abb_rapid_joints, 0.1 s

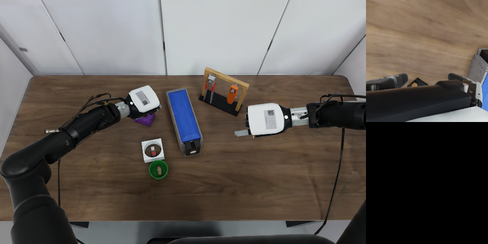R joints -91 -60 133 -1 -45 -10 -48, 402 -190 141, 17 4 -98, -22 97 0, 66, tips -50 115 172, -46 198 168, -39 123 101, -55 122 97, -76 121 92. L joints -56 44 -72 18 41 -8 -3, 528 150 55, 16 7 -98, 38 -92 0, 6, tips 26 144 171, 25 166 170, 27 120 107, 46 120 106, 66 124 106. Camera 71 40 828, 47 -2 -88, -4 -100 0
T_ROB_R: MoveAbsJ [-91.2,-59.6,133.2,-1.1,-45.4,-10.3,-48.0], vmax, fine, tool0;
T_ROB_R: g_MoveTo 65.6;
T_ROB_R: Set_thumb [-50.2,115.3,172.4];
T_ROB_R: Set_index [-45.6,197.6,168.0];
T_ROB_R: Set_middle [-39.4,122.8,100.8];
T_ROB_R: Set_ring [-55.3,121.6,96.6];
T_ROB_R: Set_little [-75.9,121.5,91.7];
T_ROB_L: MoveAbsJ [-56.0,43.9,-72.1,17.6,40.8,-8.2,-3.4], vmax, fine, tool0;
T_ROB_L: g_MoveTo 6.3;
T_ROB_L: Set_thumb [26.2,144.1,170.5];
T_ROB_L: Set_index [24.7,165.8,170.3];
T_ROB_L: Set_middle [27.4,120.1,107.1];
T_ROB_L: Set_ring [46.3,119.8,106.4];
T_ROB_L: Set_little [66.4,123.6,105.6];

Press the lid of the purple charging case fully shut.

T_ROB_R: g_MoveTo 73.1;
T_ROB_R: Set_thumb [-50.1,116.1,172.3];
T_ROB_R: Set_index [-45.5,196.9,168.0];
T_ROB_R: Set_little [-75.9,121.5,91.6];
T_ROB_L: MoveAbsJ [-55.0,43.1,-72.4,19.2,41.7,-7.7,-1.4], vmax, fine, tool0;
T_ROB_L: g_MoveTo 3.6;
T_ROB_L: Set_thumb [26.3,144.0,170.6];
T_ROB_L: Set_middle [27.4,120.1,106.9];
